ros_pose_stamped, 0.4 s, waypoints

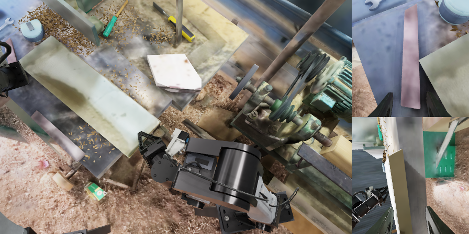R 258 0 2, 84 41 -36, -32 -15 -93, 45. L 506 359 30, 57 14 -81, 23 -97 0, 46. Camera 57 1 729, 33 -14 -93, -17 -98 9
right_pose: {position: {x: 0.2582, y: -0.0001, z: 0.0021}, orientation: {x: -0.697, y: 0.439, z: -0.300, w: 0.482}}
right_gripper: {position: 0.0448}
left_pose: {position: {x: 0.5057, y: 0.3593, z: 0.0305}, orientation: {x: -0.944, y: -0.112, z: -0.307, w: 0.037}}
left_gripper: {position: 0.0459}

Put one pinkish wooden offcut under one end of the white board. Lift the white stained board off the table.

right_pose: {position: {x: 0.2623, y: 0.0006, z: 0.0084}, orientation: {x: -0.693, y: 0.437, z: -0.305, w: 0.486}}
right_gripper: {position: 0.0441}
left_pose: {position: {x: 0.5078, y: 0.3596, z: 0.0170}, orientation: {x: -0.948, y: -0.108, z: -0.297, w: 0.035}}
left_gripper: {position: 0.0458}
